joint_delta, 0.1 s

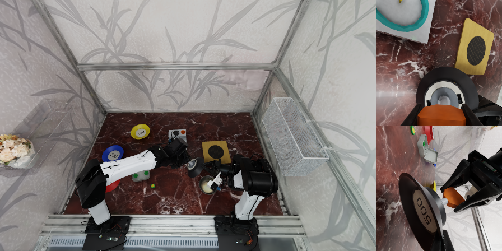R joints -3 102 16 67 -78 -109, 263 -157 103, 26 96 -7, 4 6 100, 3. L joints -53 104 78 -30 -2 -74, 285 -64 123, 35 -42 -84, 26 -81 52, 44. Camera -107 -85 905, 63 1 -78, 1 -100 -1

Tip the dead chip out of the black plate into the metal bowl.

R501496503481494491497 L504527557413504414456
